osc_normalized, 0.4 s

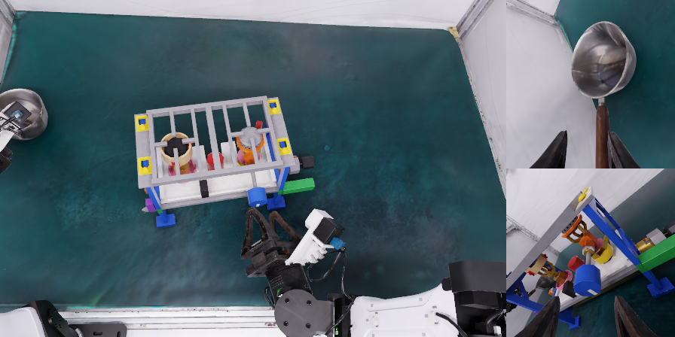R 188 -29 133, 96 28 -8, 14 -67 -73, 55. L 347 481 110, 73 32 -61, -36 -58 -73, 36. Camera -14 21 724, 44 -5 -90, -2 -100 5

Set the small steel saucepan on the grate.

[0.000, 0.000, 0.000, 0.000, 0.000, 0.000, -0.18, 0.056, 0.032, -0.094, -0.005, 0.021, -0.001, 0.23]
